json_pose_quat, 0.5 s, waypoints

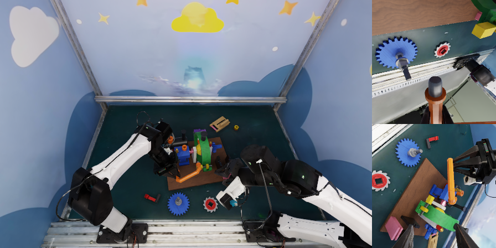R 129 -78 272, 29 61 -74, 48 57 67, 49. L 178 84 177, -31 -52 -79, 26 -85 46, 12. Camera -132 60 879, 64 -2 -77, -1 -100 2
{"right": {"position": [0.129, -0.078, 0.272], "rotation": [0.046, 0.291, 0.885, 0.361], "gripper": 0.049}, "left": {"position": [0.178, 0.084, 0.177], "rotation": [0.261, 0.943, 0.088, -0.187], "gripper": 0.012}}

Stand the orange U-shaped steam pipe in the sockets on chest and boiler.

{"right": {"position": [0.136, -0.069, 0.269], "rotation": [0.075, 0.272, 0.886, 0.367]}, "left": {"position": [0.138, 0.035, 0.190], "rotation": [0.252, 0.887, 0.232, -0.309], "gripper": 0.000}}
